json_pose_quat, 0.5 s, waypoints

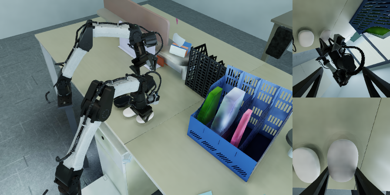R 378 -13 41, 11 4 -99, 40 -92 1, 55. L 439 121 214, 0 -88 -48, 73 -32 60, 93. Camera 159 -808 911, 21 71 -67, 96 -29 0
{"right": {"position": [0.378, -0.013, 0.041], "rotation": [0.008, -0.978, -0.203, -0.057], "gripper": 0.055}, "left": {"position": [0.439, 0.121, 0.214], "rotation": [0.467, 0.788, 0.346, -0.203], "gripper": 0.093}}

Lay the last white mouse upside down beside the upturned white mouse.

{"right": {"position": [0.359, -0.025, 0.030], "rotation": [0.005, -0.982, -0.190, -0.003], "gripper": 0.014}, "left": {"position": [0.439, 0.124, 0.206], "rotation": [0.456, 0.790, 0.354, -0.207], "gripper": 0.094}}
